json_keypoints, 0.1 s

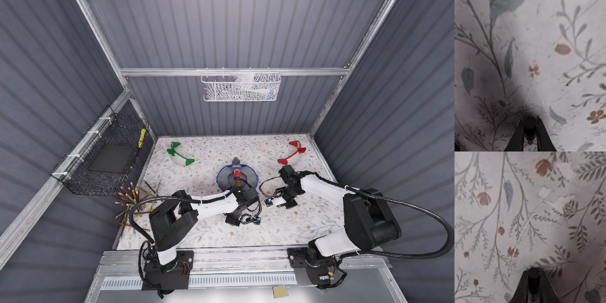R 223 -213 13, -7 18 -98, 96 29 -2, 12. L 164 21 13, 1 0 -100, -95 32 -1, 11. Camera -59 56 792, 64 -1 -77, -2 -100 -1
{"right": {"points": [231.5, -234.7, 131.2, 208.0, -217.9, 13.7, 238.2, -208.7, 13.2]}, "left": {"points": [162.5, 21.4, 132.7, 148.7, 26.0, 12.6, 178.3, 16.0, 12.8]}}

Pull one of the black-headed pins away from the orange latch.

{"right": {"points": [231.1, -234.9, 131.7, 200.9, -219.0, 14.6, 243.4, -206.0, 13.8]}, "left": {"points": [162.4, 21.6, 133.5, 142.7, 28.2, 13.4, 184.2, 14.2, 13.7]}}
